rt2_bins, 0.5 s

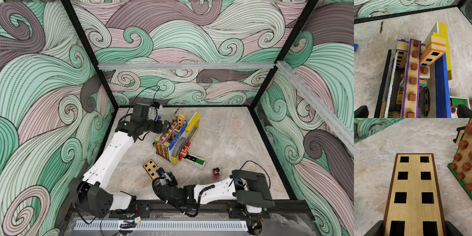R 129 155 95, 64 61 -47, 67 -74 -6, 63. L 354 141 274, 59 -48 -65, -43 -87 25, 95. Camera -116 52 876, 65 1 -76, 0 -100 -1

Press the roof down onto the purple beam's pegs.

0 113 92 160 170 145 110 195 111 117 137 86 152 129 0
